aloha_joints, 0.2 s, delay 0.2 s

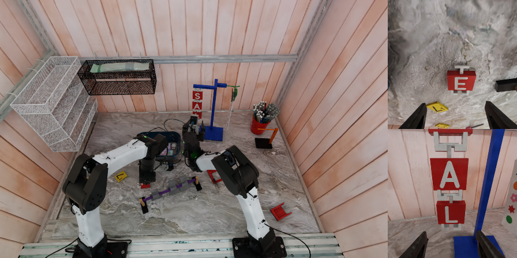R joints 36 125 71 55 47 0, 519 -80 176, 98 -19 -1, -19 -98 0, 60. L joints -32 111 81 -66 -11 48, 296 157 65, 0 22 -97, -99 -15 -4, 71. Camera -114 -51 893, 64 -2 -77, -3 -100 0
[-0.564, 1.937, 1.410, -1.160, -0.193, 0.839, 0.78, 0.629, 2.190, 1.232, 0.956, 0.821, 0.003, 0.65]

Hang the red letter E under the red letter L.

[-0.572, 1.964, 1.404, -1.181, -0.194, 0.843, 0.79, 0.629, 2.190, 1.232, 0.956, 0.821, 0.003, 0.66]
